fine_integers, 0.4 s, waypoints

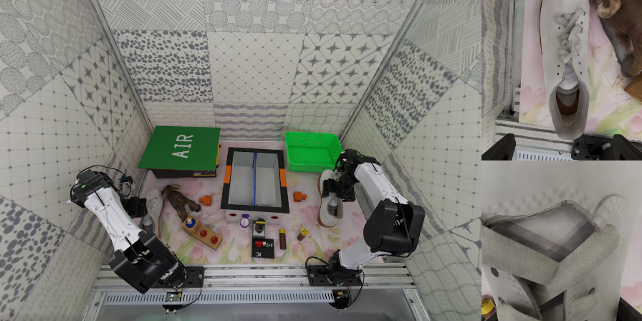R 277 -343 129, 1 4 -100, -26 -97 -4, 75. L 173 460 200, 18 2 -98, 14 -99 0, 85. Camera -132 80 886, 63 -2 -77, -1 -100 2
27736,-34296,12894,-30743,4035,-60,7518,17262,46001,20007,-31095,-2255,-2882,8494

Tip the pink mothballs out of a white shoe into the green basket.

23338,-34044,9894,-30519,4421,3038,3564,17276,46013,20006,-31040,-2434,-2838,8548
